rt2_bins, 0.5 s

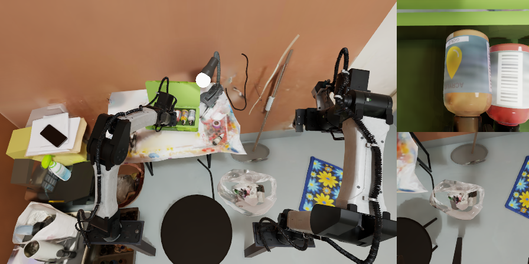R 274 -361 312, 47 -1 -88, -4 -100 -1, 94. L 506 152 38, 55 -3 -83, -6 -100 0, 23. Camera -136 -17 855, 57 2 -82, 2 -100 -2

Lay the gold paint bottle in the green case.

0 128 128 128 128 128 128 0 125 129 143 128 127 128 151
